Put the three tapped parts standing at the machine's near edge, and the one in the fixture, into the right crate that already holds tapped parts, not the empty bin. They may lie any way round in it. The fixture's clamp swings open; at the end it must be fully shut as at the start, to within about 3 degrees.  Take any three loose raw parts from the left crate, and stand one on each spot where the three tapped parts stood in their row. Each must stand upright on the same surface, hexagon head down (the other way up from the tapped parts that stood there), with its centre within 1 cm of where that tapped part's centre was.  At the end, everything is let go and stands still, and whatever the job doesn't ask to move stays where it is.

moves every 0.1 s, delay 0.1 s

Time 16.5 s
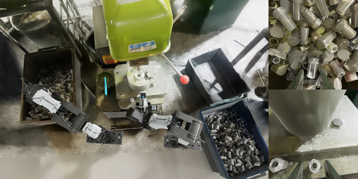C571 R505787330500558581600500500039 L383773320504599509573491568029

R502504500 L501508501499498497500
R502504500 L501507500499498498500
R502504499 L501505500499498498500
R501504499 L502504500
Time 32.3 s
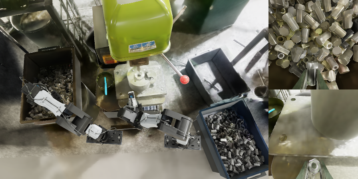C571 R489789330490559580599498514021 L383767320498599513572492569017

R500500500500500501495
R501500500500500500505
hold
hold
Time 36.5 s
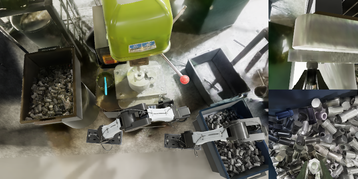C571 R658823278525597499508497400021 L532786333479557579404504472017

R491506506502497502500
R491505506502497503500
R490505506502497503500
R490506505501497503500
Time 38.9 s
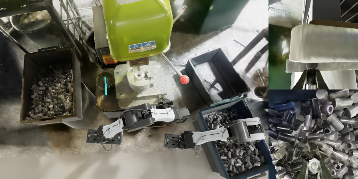C571 R655825279523597502510499401021 L531792333477556579404499473017

L501502502
L502502501
L502502501
L502502501
L502502501
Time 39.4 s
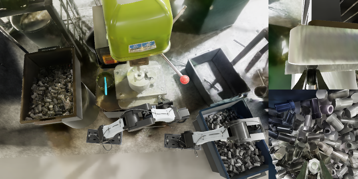C571 R655825279523597502510499401021 L531792334476555580404499473017

L502502500
L501502500
L500502499
L500502499
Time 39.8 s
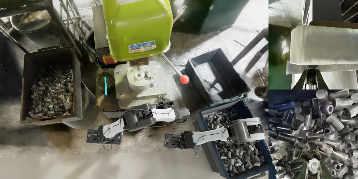C571 R655825279523597502510499401021 L532792334476555580404499473017

L500502499
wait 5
R500500500500500500514 L500501500499500499527
R501500500500500500511 L499501500499500500527
R501500500500500500506 L499499501501500500515
L499497503
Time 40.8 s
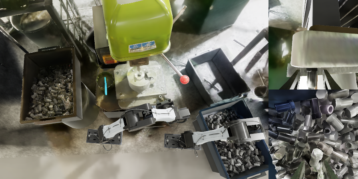C571 R655825279523597502510499401032 L532793333477559578404499472042

L499496503503500501500
L498496503503500501500
L499493503503500500500
L499490502503500499500
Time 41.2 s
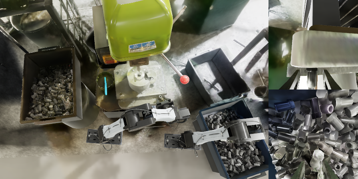C571 R655825279523597502510499401032 L532793333477558578404499472042

L499484501503500497500
L500478501503500495500
R501488500 L501467497503501492500
R500477500 L503457495503502489500
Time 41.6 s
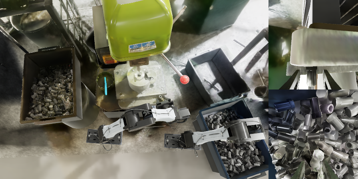C571 R654826279521598501510499401032 L532791333477557579404500472042

R504456501 L501444490503502484500
R511434502501500494500 L497439486503501481500
R503430512498496492500 L473441492501490473500
R493435522496493492500 L451447499497479465500
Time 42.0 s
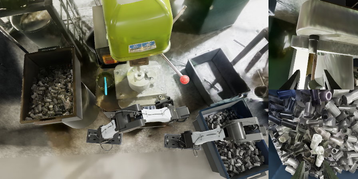C571 R649813279516599501511499401032 L530774332486557581406518471042

R472451535492488492500 L433457505495470461500
R454465538490486493500 L428464509494464458500
R443473537490485493500 L429473505495462459500
R442474535491486491500 L431479501496461459500
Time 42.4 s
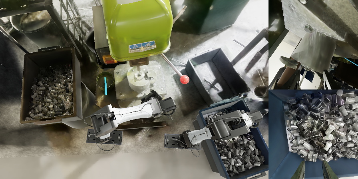C571 R635801294520598498532491406032 L506760335483565574434548442042

R445472534495486487500 L432483498498461459500
R445472534499486484500 L433485496499460460500
R444473532505486484500 L434488492500460461500
R443473532509487485500 L437491490502460462500
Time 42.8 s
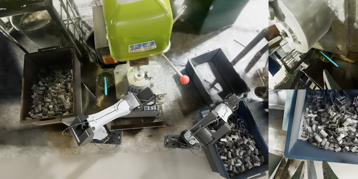C571 R613793309531595503553485417032 L482754336479572566487565425042

R443473531514487487500 L439493487503459463500
R442474530518487488500 L441494486505459465500
R441474528522487492500 L444495485506458467500
R440474527524487495500 L446496484507458468500
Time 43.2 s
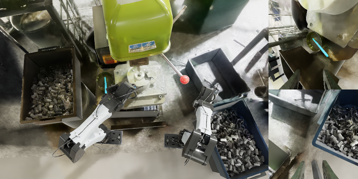C571 R590785321537588528572491431032 L459750334475575561543565437042

R440472526524487497500 L447496484508456471500
R440471525525486499500 L449496484508456473500
R441468524524487499500 L451496488506454475500
R441467522523487498500 L453493492506453476500
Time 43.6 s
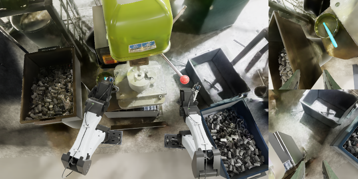C571 R566776331526577558588506452032 L438749329464579550582553477042

R442465521522488496500 L456488501506453477500
R443462522523489494500 L457487508506453478500
R442459521523491493500 L458492515504453479500
R440453521524492492500 L458494519504452479500
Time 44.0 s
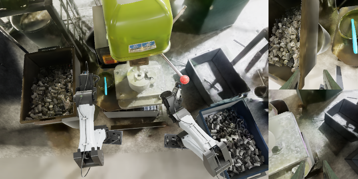C571 R542769337512563576597510476032 L420747330458586527590536526042

R439453517524494491500 L457497523506451480500
R439455513524495491500 L456499525508450482500
R437459508523496491500 L456504526509449484500
R436462504523497490500 L456507526509448485500
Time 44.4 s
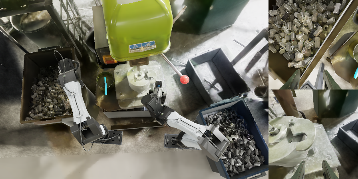C571 R516760340503545589600507494032 L403749337465594505568521570042

R449472513519499491500 L455511525509447487500
R463482524515502492500 L454513525510446488500
R484490529509504493500 L457521521508447490500
R495494527505503495500 L460528517505448491500
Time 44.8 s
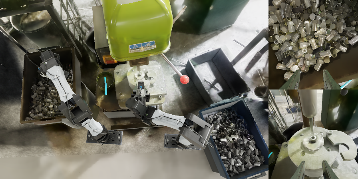C571 R498758345500531595600501500032 L386756344478597493523512597042

R503490519504503497500 L477534508500463491500
R503487513503503499500 L491537502496477491500
R501487508503502501500 L502528499496489493500
R501487507503502502500 L503520500497495495500
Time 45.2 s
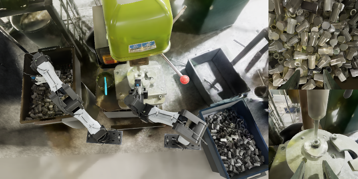C571 R499758348502530595600498498032 L379770344491598481494518598042

R502488507503502502500 L502509500499497497500
R502489507503502502500 L502504500
R501490506502502501500
R501493503
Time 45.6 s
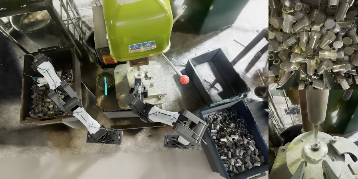C571 R499756350503528596600499498032 L380772344493598480492520598042

R501496502 L502499501
R503499500
R503499500
R502499500
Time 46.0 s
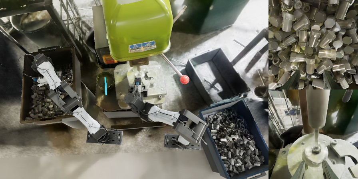C571 R499755350503528596600499497032 L380772344494598480492519598042

hold
hold
hold
hold
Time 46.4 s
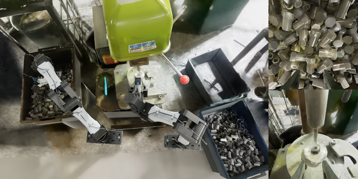C571 R499756350504528596600499497032 L380772344494598480492519598042

hold
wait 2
R501500504 L498502499499501500495
R501501508 L497503498499503499495
R501502514 L497506497498504499490
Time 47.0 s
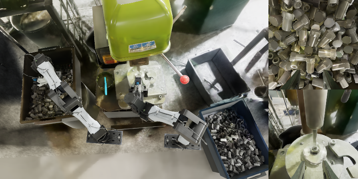C571 R500755351505527596600499495032 L380772344494598480492519598038

R499505516 L497508496497504498490
R497509514499497500500 L497508497497505498493
R495511511498496499500 L498510497497504498500
R494511509498496499500 L498509497497503498500
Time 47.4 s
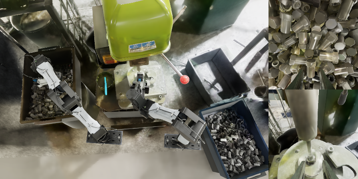C571 R502755356507526596600500493032 L379774344496598478494521598029

R493510507498496499500 L498507497498503499500
R493509507498496499500 L499507497497503499500
R493509507499496500500 L499508496497502499500
R494508507499496500500 L499509496497502498500
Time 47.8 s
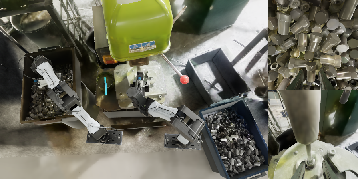C571 R502756359506526596600500493032 L379777343497597477495523597029

R494510506498496499500 L499509496497502498500
R494510505498496499500 L499508496497502499500
R493508504498497500500 L500505498498502499500
R493507502499497500500 L501504499498503499500
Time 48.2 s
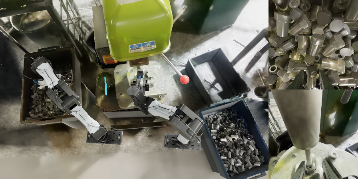C571 R502757360506527596600499494032 L379778342499597475494525597029

R493506501499497500500 L501503499
R494507500498497500500 L501503499
R494507500498497500500 L500503500
R494507500498497500500 L501502500
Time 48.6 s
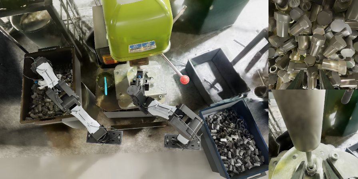C571 R501757360506526596600499494032 L379779342499597474495526596029

R495507500499497500500 L500502500
R497505500
R499502499
R500502499
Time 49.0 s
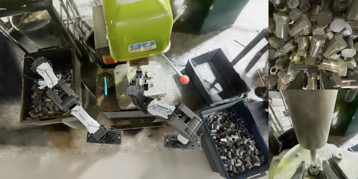C571 R500758361503527596600500497032 L379779342499596473497527596029

R501502499
R502502499
R502502499
R502502499
R502503499
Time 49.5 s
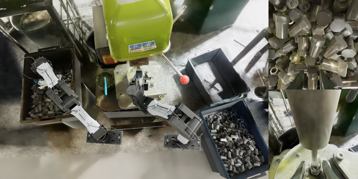C571 R500758361503527596600500497032 L379779342499596473497527596029

R502503499
R502503499
R502503499
R502502499
hold
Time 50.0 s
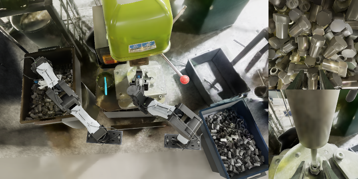C571 R500758361503527596600500497032 L379779342499596473497527596029

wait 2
R501501500499500500495 L501500500501499500495
R501500500500500500495 L501500500501499500495
R501500500500500500490 L501500500500499500490
R501500500500501500490 L501500499500500500490
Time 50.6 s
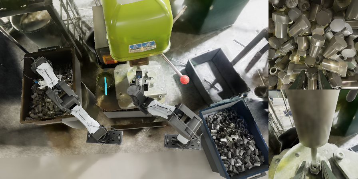C571 R500758361503527596600500497024 L379779342499596473497526596021

R501501500499501500490 L500500500500499501490
R501501500499501500490 L500500499500499501490
R501500500500501500492 L501500498500499500495
R500499500500500500492 L501499498500500500495
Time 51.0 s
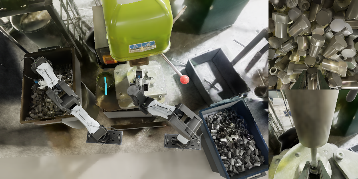C571 R500758361503527596600500497016 L379779342499596473497526596020

R501500500500500499495 L501500499500500500495
R501500500500500499505 L501500499500500500505
hold
hold
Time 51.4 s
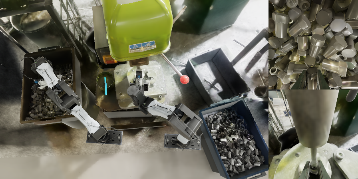C571 R500758361503527596600500497016 L379779342499596473496527596020

hold
hold
R500494500 L501491500502500502500
R500489500 L500483501504500503500
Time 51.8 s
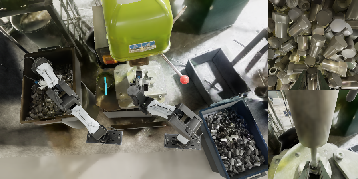C571 R500758360503528596600500497016 L379779342499597474496526597020

R500482500 L500475502505501504500
R500476500 L499467503507501506500
R500474500503501502500 L499470503506501506500
R500471500504502503500 L499476502505501504500
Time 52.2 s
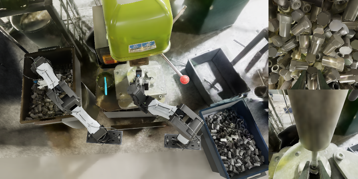C571 R500758361502532595600497499016 L378775342496597478495522597020

R501469500505503504500 L499485501503501503500
R502466500506504504500 L500489501
R502467500506504504500 L500489501
R502469500507504504500 L499487502502501502500
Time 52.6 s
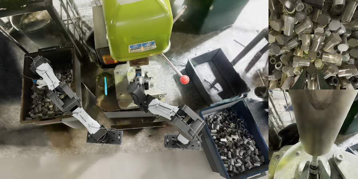C571 R500757361501534594600496500016 L379774342495598478495521598020

R502472500507504504500 L499488502502501502500
R503473501507504504500 L498491502
R503473501507504504500 L498493503
R502473500507504504500 L498495503
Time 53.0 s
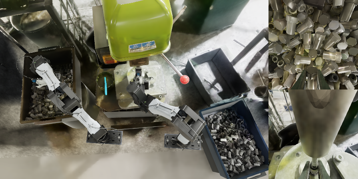C571 R500756361501533594600497500016 L379772342494598480495520598020

R502477501506504503500 L498496503
R502484501504503502500 L499497502
R501491502503502501500
R496496502
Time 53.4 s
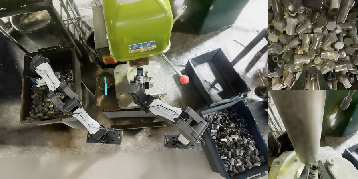C571 R503750360507527596600498494016 L378771343493598480495519598020

R492500501499497502500
R492501501499497502500
R493503501499497501500
R494505500498497501500
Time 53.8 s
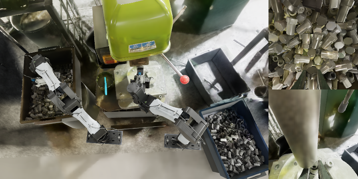C571 R502748361507526596600499494016 L378771343493598481495519598020

R494505500498497501500
R495505500
R497504500
R498504500
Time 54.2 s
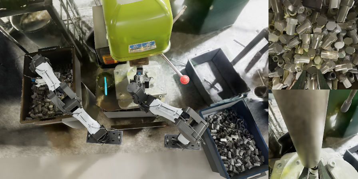C571 R501749361504527596600499496016 L378771343493598481495519598020

R499504500
R500503500
R500503500
R500502500
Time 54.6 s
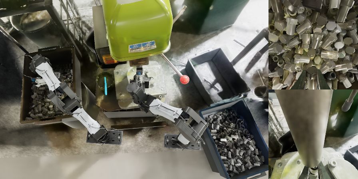C571 R501749361504528596600500496016 L378771343493598480495519598020

hold
hold
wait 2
R500499497 L499491500502500502500
R500498494 L499481500505500504500
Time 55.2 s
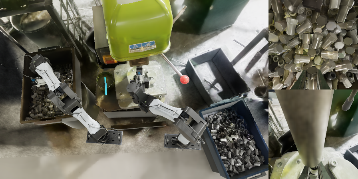C571 R501750361504528596600499496016 L378771343493598480495519598020

R500496487 L505465496506512510500
R501493481 L512454492506525515500
R505488471 L522459486500538517500
R510483463503503502500 L527472483492545518500
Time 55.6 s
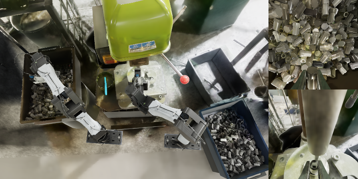C571 R498750356501530595600497499016 L382756342475597493512510599020

R532490464499506503500 L529486480486548519500
R553501469495508503500 L528492479483549520500
R573511480492512507500 L529493477482548522500
R581518488490514510500 L529492477482547525500
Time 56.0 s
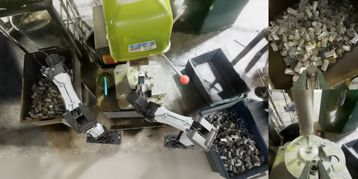C571 R509748345505536593600497496016 L393749338453588505554525580020

R584527491487515512500 L531496478481546527500
R579533487485514513500 L531500479481545529500
R574540481484514514500 L532507481480544530500
R570542477484515515500 L532511483480542532500
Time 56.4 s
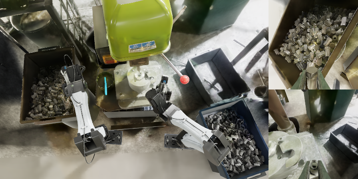C571 R535753343517548586597505478016 L405745333437574523573548549020

R567543473485517514500 L534518489480542533500
R565545470484518513500 L535523494480541535500
R564545467484520511500 L537530499479540536500
R563545464483521510500 L539533503478539537500
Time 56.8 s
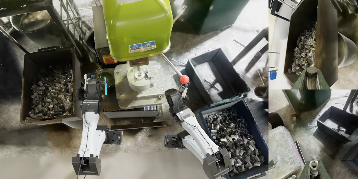C571 R563766334531566569586511451016 L421749332434553553563577502020

R562543462481522507500 L542535505477537538500
R562541460479522505500 L544535505477536538500
R562539458476521504500 L544534503479535539500
R562538455474520504500 L545533502480534540500
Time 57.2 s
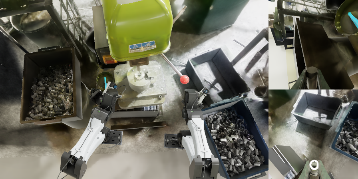C571 R586775323544579542564505424016 L439757336446541574526591468020

R560534453474518506500 L546534499480533542500
R559526455476516507500 L546533496482533544500
R560519458481515510500 L546531492485533544500
R560518457484514512500 L545530489486533545500
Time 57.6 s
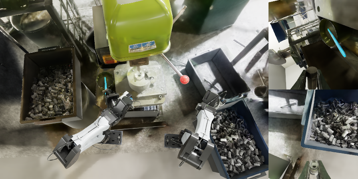C571 R608786306542590504540485409016 L459765337465536586474585454020

R558519455489513513500 L545530485489532546500
R557520455494512513500 L546530483491532546500
R556520454500512511500 L546532479493532548500
R556520453504512510500 L545533477494533549500
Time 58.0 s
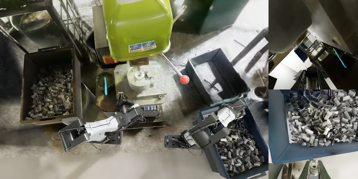C571 R628793290527595486519481404016 L479773332486534593427560467020

R554518452508511506500 L532539484494524547500
R554518452511511503500 L520544493494515544500
R552519453513510500500 L508538500495506534500
R551522454514509497500 L502528503497501523500
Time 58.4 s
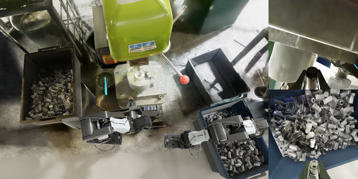C571 R648799272521597490499490401016 L489786328491537593403518483020

R533532472511504497500 L498516503499500512500
R515541488507500499500 L495509502500499508500
R499549502505496502500 L494505501500499505500
R494552504503496503500 L494505501500499504500
